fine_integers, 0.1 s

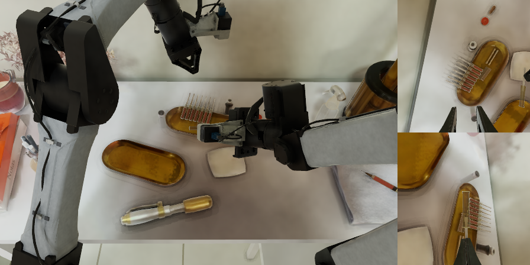R 320 -48 85, 54 66 -53, 71 -2 70, 2. L 441 12 168, 9 -33 -94, -97 -25 0, 25. Camera -81 -2 573, 62 0 -78, 0 -100 0
31962,-4781,8461,16186,21700,15028,229,44099,1168,16765,22961,-17748,4088,2501

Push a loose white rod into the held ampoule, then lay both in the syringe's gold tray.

32114,-950,9094,19039,20997,14212,0,44538,1852,15792,22940,-17761,3864,2610
